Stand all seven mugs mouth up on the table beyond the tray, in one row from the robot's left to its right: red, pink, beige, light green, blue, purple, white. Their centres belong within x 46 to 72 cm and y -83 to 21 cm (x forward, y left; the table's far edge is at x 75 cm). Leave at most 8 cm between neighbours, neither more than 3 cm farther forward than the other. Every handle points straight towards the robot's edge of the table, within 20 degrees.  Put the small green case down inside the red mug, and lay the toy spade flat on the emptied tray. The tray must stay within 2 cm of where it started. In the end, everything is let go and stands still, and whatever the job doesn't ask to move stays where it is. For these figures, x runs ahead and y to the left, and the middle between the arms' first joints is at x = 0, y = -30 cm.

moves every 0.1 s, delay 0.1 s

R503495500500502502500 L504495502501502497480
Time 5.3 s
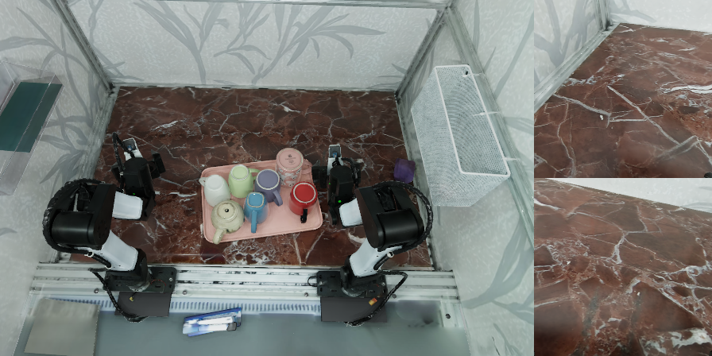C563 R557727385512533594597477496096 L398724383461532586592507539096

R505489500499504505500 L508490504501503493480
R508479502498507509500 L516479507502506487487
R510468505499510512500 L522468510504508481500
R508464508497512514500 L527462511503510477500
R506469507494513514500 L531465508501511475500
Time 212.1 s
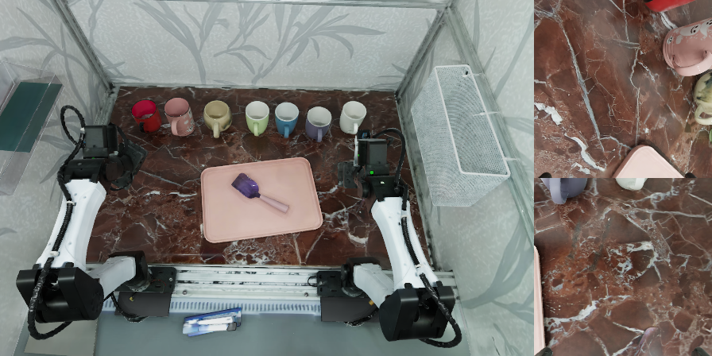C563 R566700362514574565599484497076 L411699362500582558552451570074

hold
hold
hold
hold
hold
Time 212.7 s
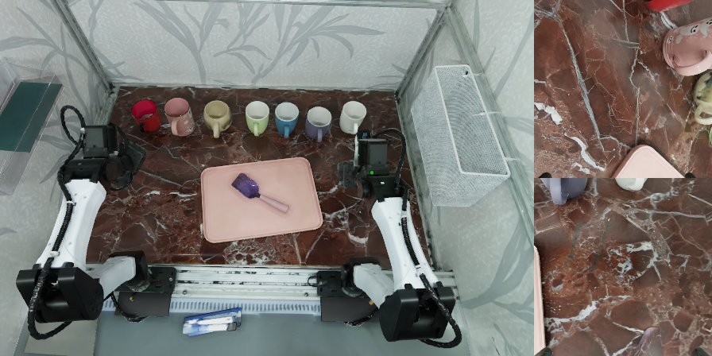C563 R566700362514574565599484497076 L411699362500582558552451570074

done
